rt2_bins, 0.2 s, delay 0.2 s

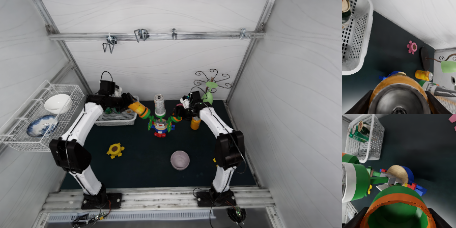R 427 -105 202, 35 63 -69, 17 -77 -62, 75. L 465 169 281, 58 -46 -67, 12 -77 63, 66. Camera -135 -60 882, 65 -1 -76, -2 -100 0

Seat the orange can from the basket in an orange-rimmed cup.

0 128 128 128 128 128 128 157 128 125 125 128 128 128 183
